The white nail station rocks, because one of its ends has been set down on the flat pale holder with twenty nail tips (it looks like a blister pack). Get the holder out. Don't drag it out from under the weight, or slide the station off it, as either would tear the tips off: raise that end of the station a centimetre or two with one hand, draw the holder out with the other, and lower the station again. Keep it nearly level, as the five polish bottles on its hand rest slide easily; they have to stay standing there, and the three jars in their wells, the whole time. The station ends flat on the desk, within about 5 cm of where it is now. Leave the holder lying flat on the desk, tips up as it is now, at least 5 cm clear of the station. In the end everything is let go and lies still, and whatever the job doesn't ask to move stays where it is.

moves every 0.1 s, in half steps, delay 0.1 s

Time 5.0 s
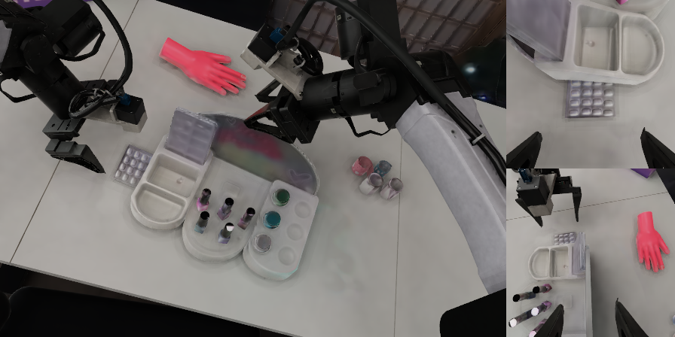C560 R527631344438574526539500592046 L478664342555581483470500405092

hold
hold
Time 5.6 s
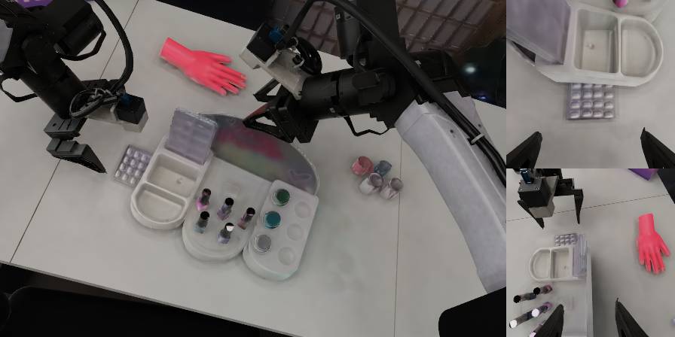C560 R526630344437573527539500592046 L478663341556581482469500405092

R482536503498500499495 L527534492
R481554500493502498495 L522538491
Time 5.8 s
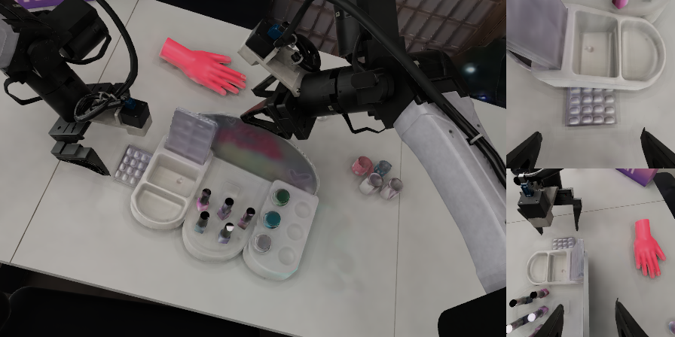C560 R525630345436572528538497592045 L481665341556581482467501405092

R488558495491502497500 L512534492497494503500
R492556494488504495494 L501536491495494506500
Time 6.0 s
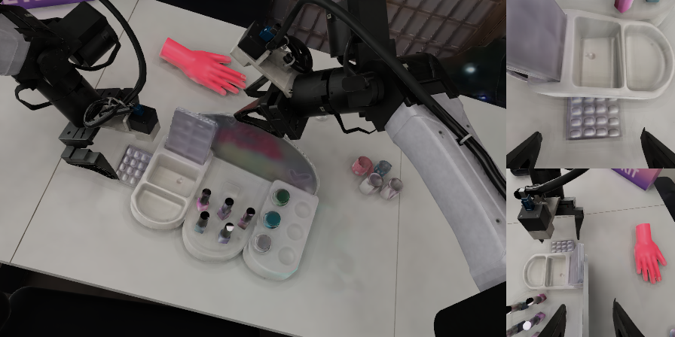C560 R522632346436571528537496593041 L484667341557580482467503406092

R495546497491504497494 L495536491495494506500
R496540499493506496500 L493538490494494508500
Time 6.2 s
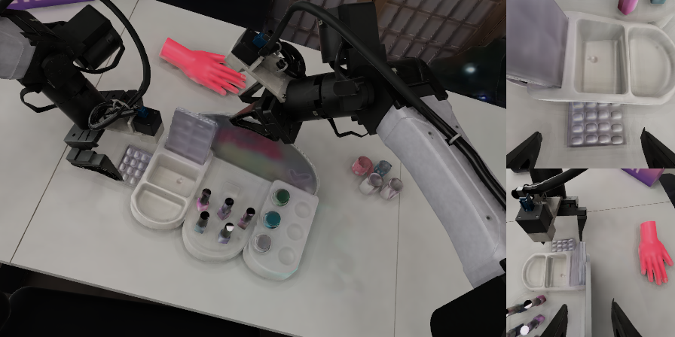C560 R521635346436571528536497593037 L485668341557580483467503406092

R499542496493506496500 L490538488494494508500
R501538496491506497500 L488534489494494508500
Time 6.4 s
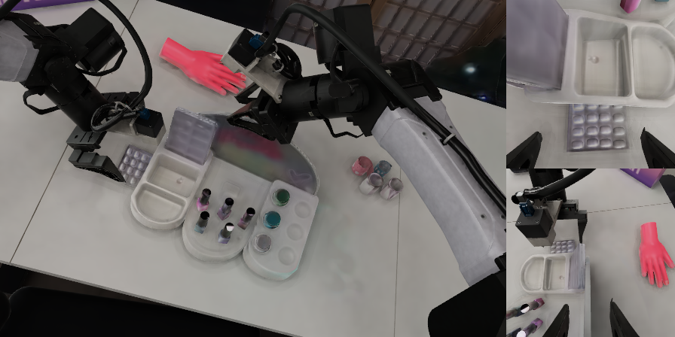C560 R520636346435571528536497593036 L486669341557580482467503406092

R503538495490506495487 L486532490496494507500
R501538498492506494487 L484534490496494507500
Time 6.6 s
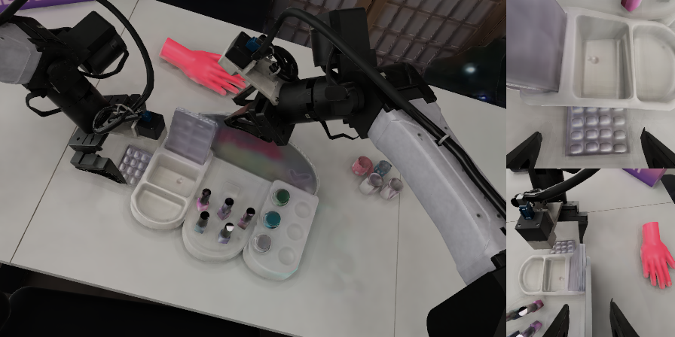C560 R520637346435571528536497593033 L486670341557580482467503406092

R499538498493506496494 L484536488496494507500
R501534498493506496500 L484534488494494508500
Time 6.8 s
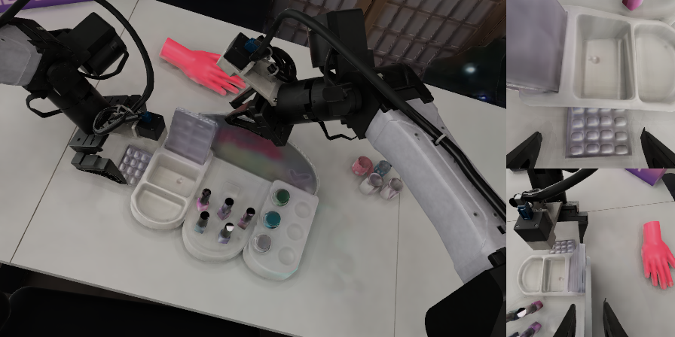C560 R519638347435571528536497593023 L486671341558580483467503406092

R506532494492506494500 L482528489494494508500
R506530494492506494500 L484524490496494507500
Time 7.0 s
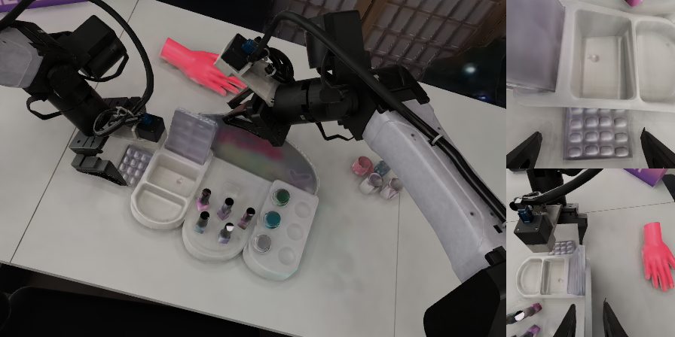C560 R519638347435571528536497593023 L486672341558580483467503406092

R506528494492506494500 L484522490496496507500
R506526494492506494500 L484522490496496507500
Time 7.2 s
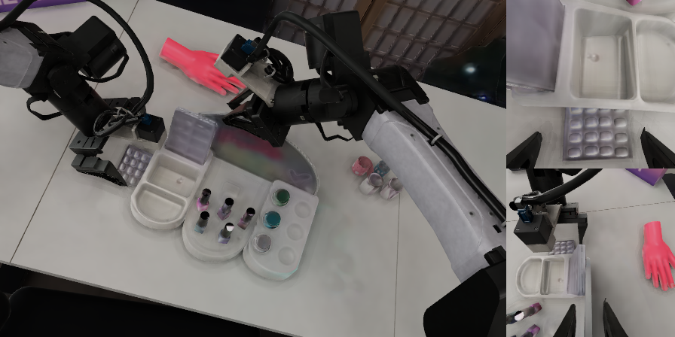C560 R519639347435571528536497593023 L486672340557580482468503405092

R509526495493506496500 L488518493498496507500
R507522496493504496500 L491512497497496505500
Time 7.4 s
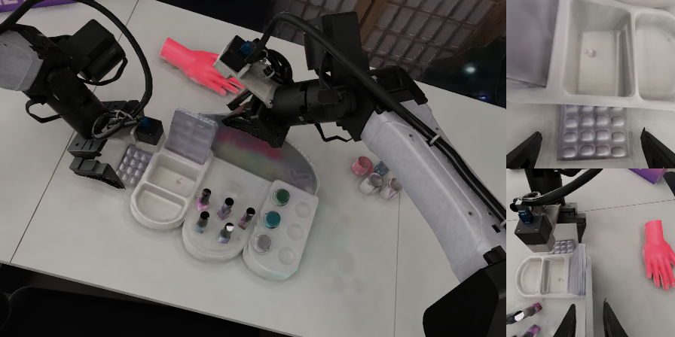C560 R519640346436572527537498593023 L485673340556581482468501405092

R506512498 L496506499
R504502499
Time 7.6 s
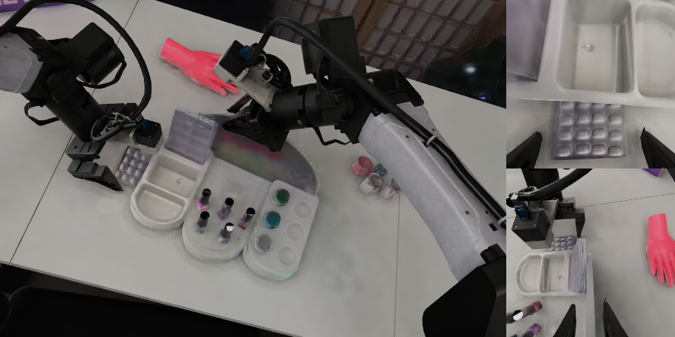C560 R519642346437573527538499593023 L484674339555581482469500405092

hold
hold
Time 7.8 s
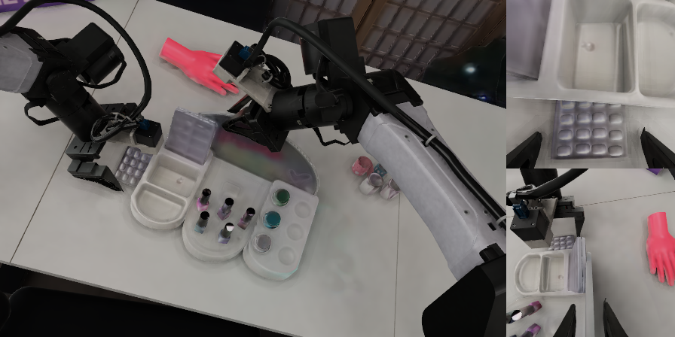C560 R519642346437573527538499592023 L484674339555582482470500405092

hold
hold
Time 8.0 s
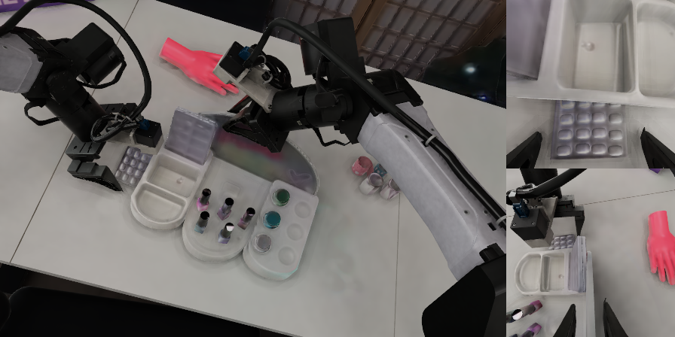C560 R520642346438574526538500592023 L484675339555582482470500405092

hold
R501496502
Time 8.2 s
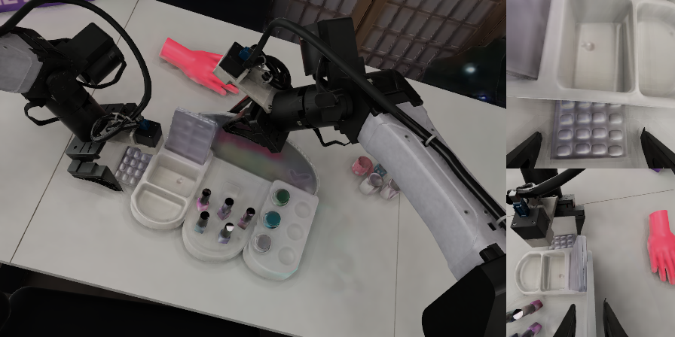C560 R520642346438574526538500592023 L484675339555582482470500405092

R501496502502500501477
R501496502502500501477
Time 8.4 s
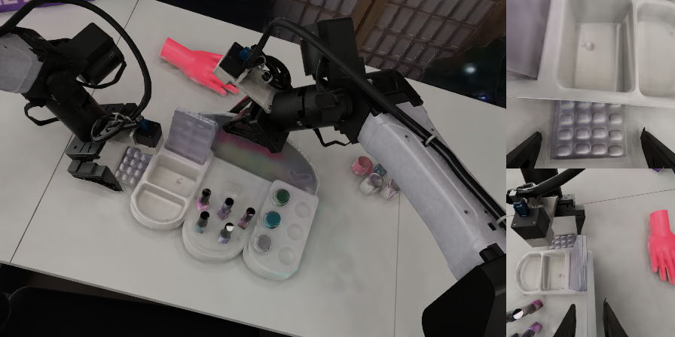C560 R520642346438574526538500592015 L484675339555582482470500405092

R501496502502500501494
R500498500500500500494
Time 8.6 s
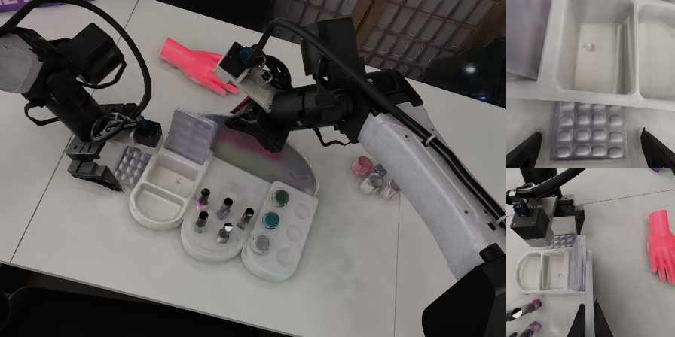C560 R520642346438574526538500592007 L484675339555582482470500405092

R500496500501500502494
R500492500
R500490500
R500486500502500501494
R500480500
R500476500505500503494
R500472500506500505494
R502472499506500505494
R504472499504500505494
R503472497504500507494 L500500500500500500460
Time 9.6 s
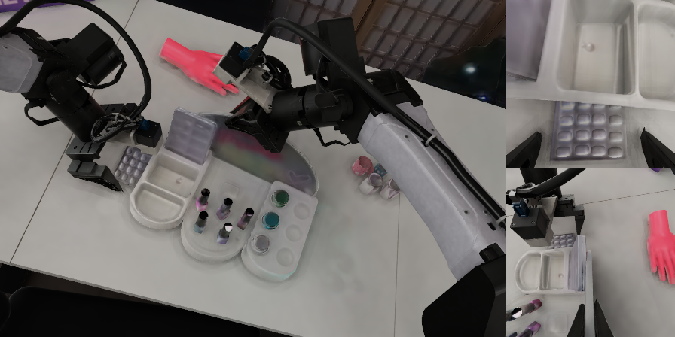C560 R520642346438574526538500592007 L484675339555582482470500405092

R503472495504498507494 L500500500500500500460
R503472495504498507494 L500500500500500500480
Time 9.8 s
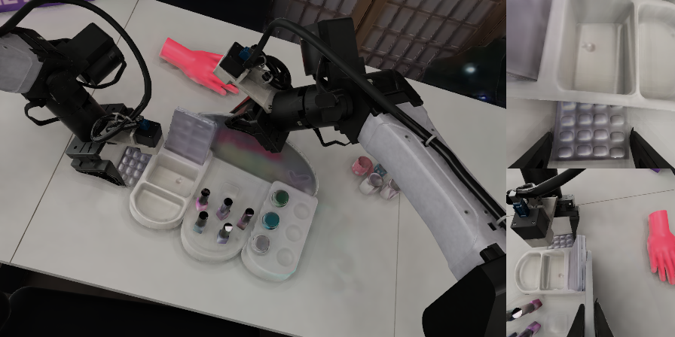C560 R520642346438574526538500592007 L484675339555582482470500405070

R500472494504498507494 L500500500500500500482
R500472494504498507494 L500500500500500500482
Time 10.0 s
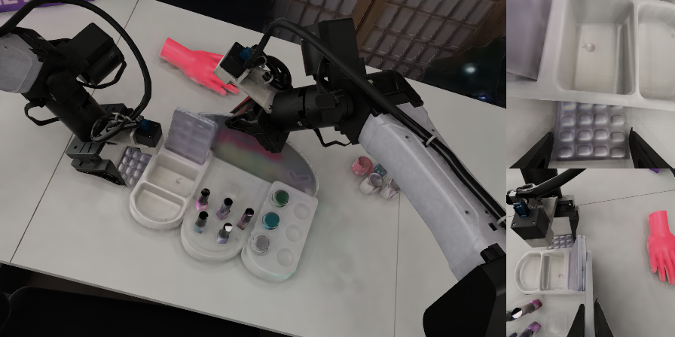C560 R520642346437573526538500592007 L484675339555582482470500405070

R501472496504498505494 L500500500500500500482
R500472494504498505494
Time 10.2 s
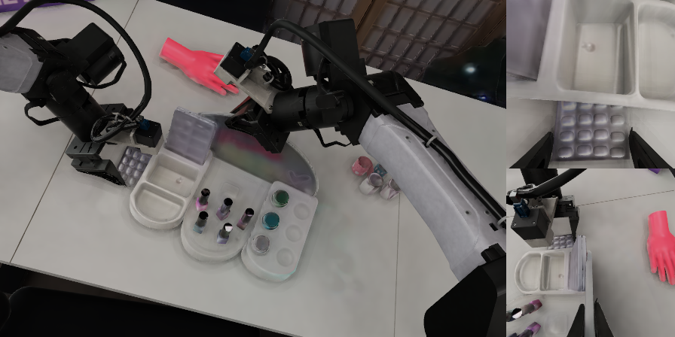C560 R520642346437573526539500592007 L484675339555582482470500405070

R501472496504498505494
R501472496504498505494
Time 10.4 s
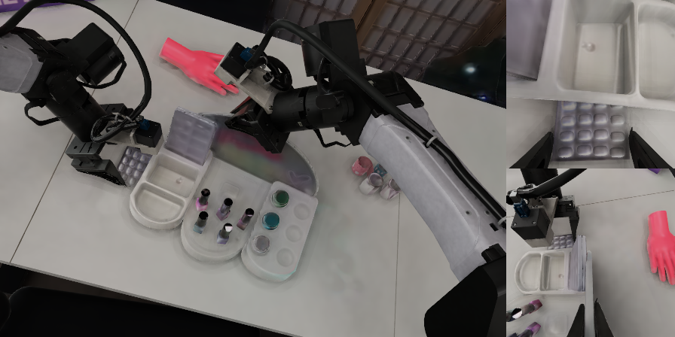C560 R520642346437573526538500592007 L484675339555582482470500405070

R499474498504498505494
R499474498
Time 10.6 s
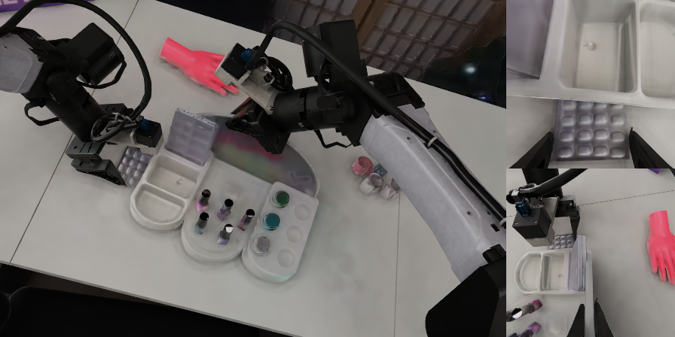C560 R520642346437573526538500592007 L484675339555582482470500405070

R499474498
R498476499
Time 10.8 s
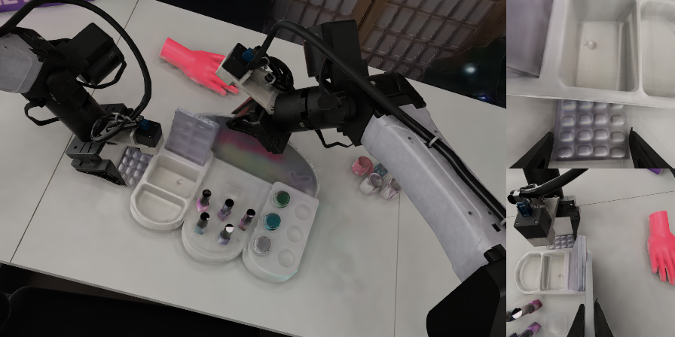C560 R520642346436573526538500593007 L484675339555582482470500405070

R498478499
R495482497
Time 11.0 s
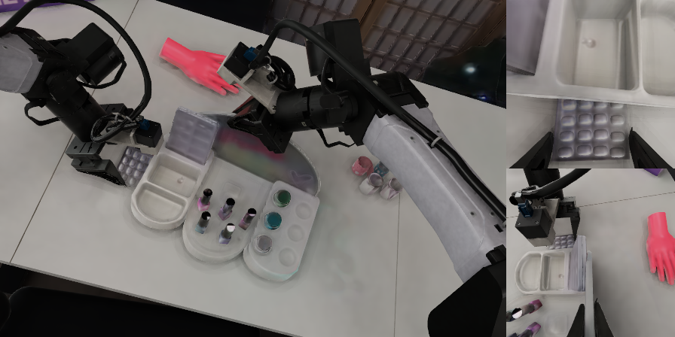C560 R520641346436572526538500593007 L484675339555582482470500405070

R496488499
R498494501
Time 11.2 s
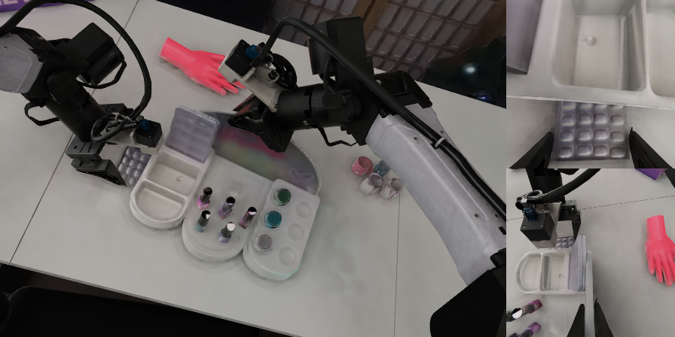C560 R520640345435571527537499593007 L484675339555582482470500405070

hold
hold
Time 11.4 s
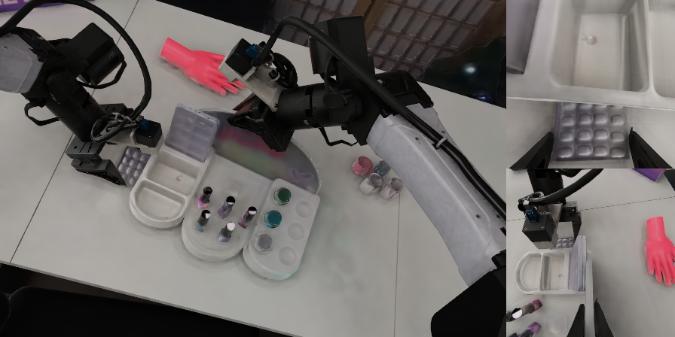C560 R520639345435571527537499593007 L484675339555582482470500405070

L494498502
L487498504
L469498509
L455498512
L435498520
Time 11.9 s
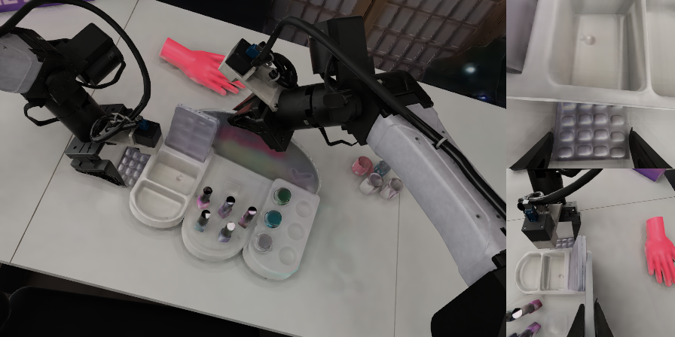C560 R520639345435571527537499593007 L484675339556581481469500405069

L419496529
R499500502 L413498529504500505490
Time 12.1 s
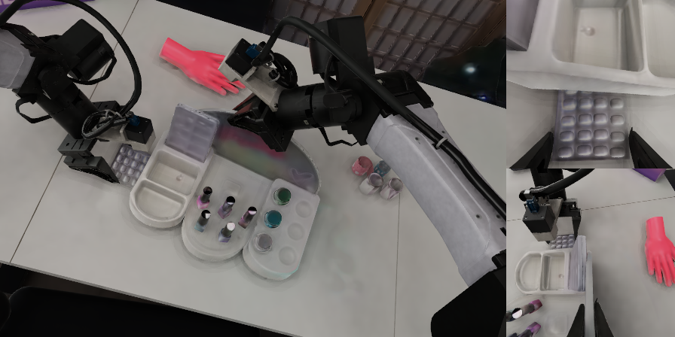C560 R520639345435571527537499593007 L480674341557580480468499405069

R497502503 L420498525506500505490
R497504503 L433498521506500505490
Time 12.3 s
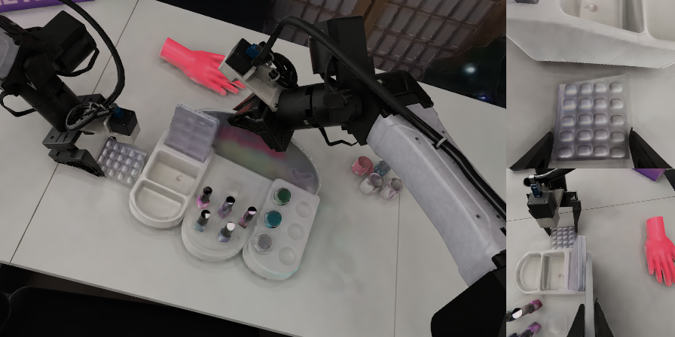C560 R520639345435571527538499593007 L474674343557579480469499405069

R497508503499502498494 L442498516506500505490
R497512503 L448498514506500506490
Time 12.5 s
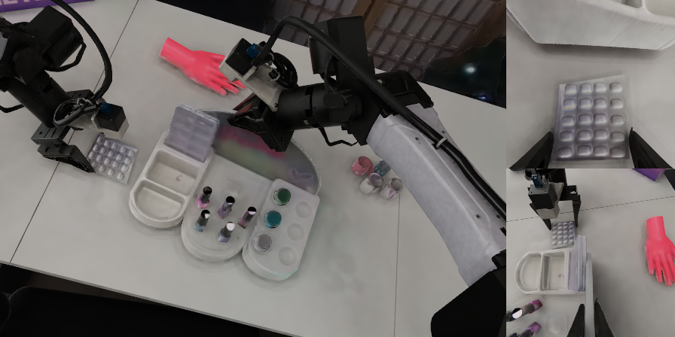C560 R520639345435571527538500593007 L471674344558579480469500405069

R499514504499502496494 L454498512504500507490
R499514504 L457500511504500507490
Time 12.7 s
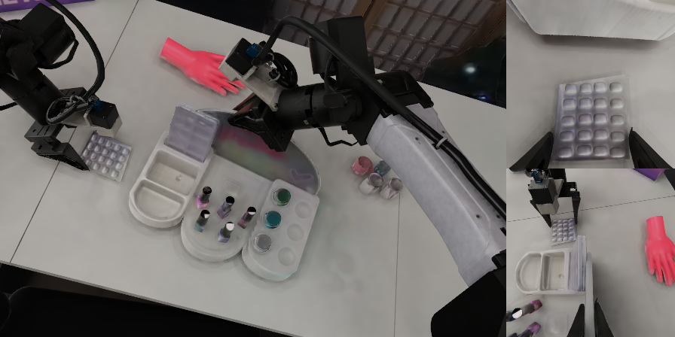C560 R520639345435571527538500592007 L468674345558579480468500405069

R498520507498500494494 L460500512504498507490
R498524507498500492494 L460500512504498507490
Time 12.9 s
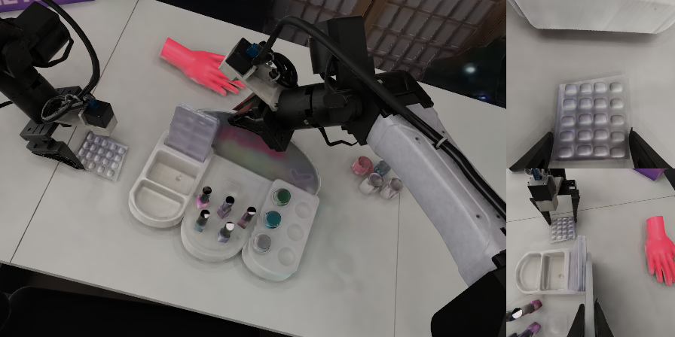C560 R520639345435571527538500592007 L467674345558579480468500405069

R496528507498500492494 L464502511504498507490
R496540507498500492494 L467500510505498509490
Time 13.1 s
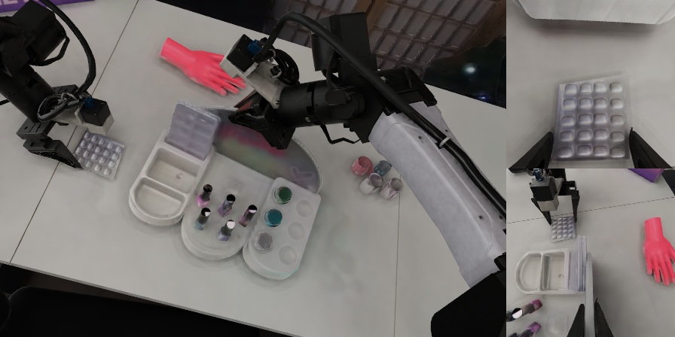C560 R520637346435571527538499592007 L466674345558579480468500405069

R495548506495500491494 L473502508505498509490
R493550504495500491494 L475500508505498509490
